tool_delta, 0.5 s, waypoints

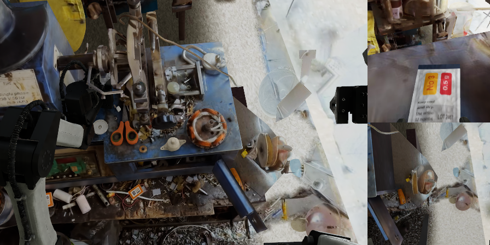R 352 603 298, -1 89 45, 100 0 3, 94. L -237 892 519, 15 39 91, 99 0 -17, 43. Camera 904, 1 92 39, 100 -1 0

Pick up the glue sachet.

R500500500 L505504494499498500496
